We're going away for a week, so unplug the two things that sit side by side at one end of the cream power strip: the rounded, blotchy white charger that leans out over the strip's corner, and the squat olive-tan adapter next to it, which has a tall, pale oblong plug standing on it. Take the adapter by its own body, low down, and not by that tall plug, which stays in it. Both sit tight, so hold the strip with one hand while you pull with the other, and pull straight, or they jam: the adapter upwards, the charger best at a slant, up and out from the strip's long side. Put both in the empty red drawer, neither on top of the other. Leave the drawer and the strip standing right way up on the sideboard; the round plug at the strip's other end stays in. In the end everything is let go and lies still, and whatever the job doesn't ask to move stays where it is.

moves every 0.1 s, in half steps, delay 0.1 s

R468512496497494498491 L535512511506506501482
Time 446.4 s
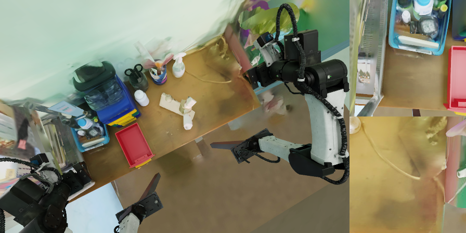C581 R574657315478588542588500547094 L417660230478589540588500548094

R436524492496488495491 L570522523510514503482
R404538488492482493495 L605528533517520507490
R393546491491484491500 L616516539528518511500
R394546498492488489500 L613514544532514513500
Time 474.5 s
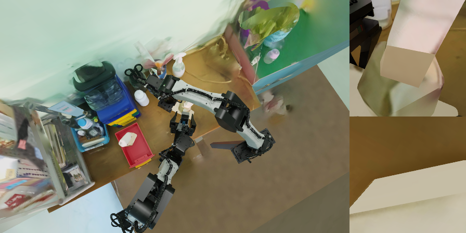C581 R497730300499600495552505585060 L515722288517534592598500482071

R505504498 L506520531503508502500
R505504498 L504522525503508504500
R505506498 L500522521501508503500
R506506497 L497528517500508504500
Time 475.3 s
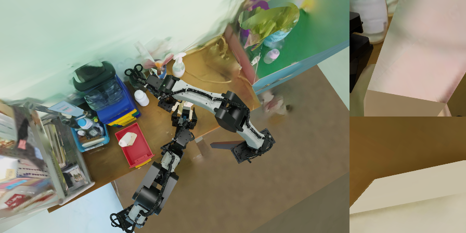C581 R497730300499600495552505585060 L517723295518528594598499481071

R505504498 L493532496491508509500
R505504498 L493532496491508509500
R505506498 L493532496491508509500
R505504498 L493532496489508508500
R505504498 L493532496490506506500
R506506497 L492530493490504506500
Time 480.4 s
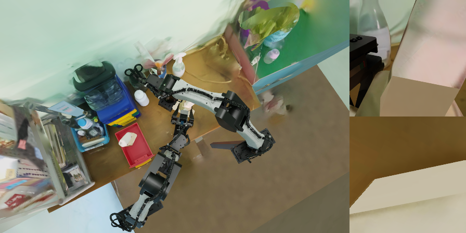C581 R498730302501600497553502585060 L516719297520504598598498480055

R525568475486496483490 L509358491538502480490
R525566475486496483490 L509368491536500481490
R525566475486496483490 L509378491534500480490
R508530482492496493490 L508386493533500482490
R490494490495496504490 L509392491532502484490
R492498489495496504490 L509390491532502484490
R495500488495496502490 L509390491532500484490
R495500488495496502490 L508390493532500484490
R495500488495496502490 L508390493532500484490
R495500488495496502490 L511390492532502484490
R495500488495496502490 L511390492532502484490
R495500488495496502490 L509390491532500484490
R495500488495496502490 L508390493532500484490
R495500488495496502490 L508390493532500484490
R495500488495496502490 L509390491532502484490
R495500488495496502490 L511390492532502484490
R495500488495496502490 L509390491532500484490
R495500488496496503490 L508390493532500484490
R500500500500500500490 L500500500500500500490
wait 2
L500496500
L500500500501498498514
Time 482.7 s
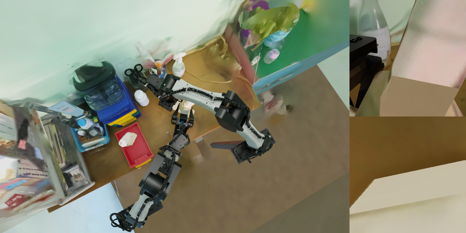C581 R498730302500600497553502585060 L517719297521505598598499480055

L500506500501498498510
L500510500495500502509
L499516497486500504500
L499520497478500506500
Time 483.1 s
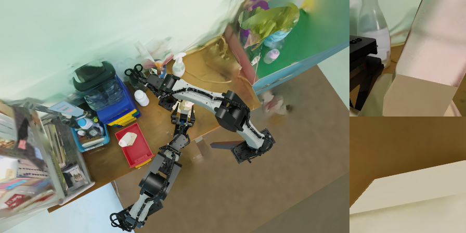C581 R498730302500600497553503585060 L517719297520504598598499480065

L499526497470500509500
L497530496466500511500
L497532496466500511500
L498532495467500509500
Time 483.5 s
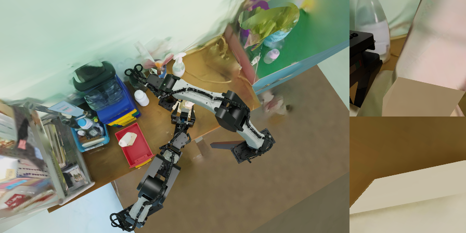C581 R498730302500600497553503585060 L517720297520512597598499480065

L499532493467502509500
L498532492470502509500
L499532490472502510500
L500528488476504507500
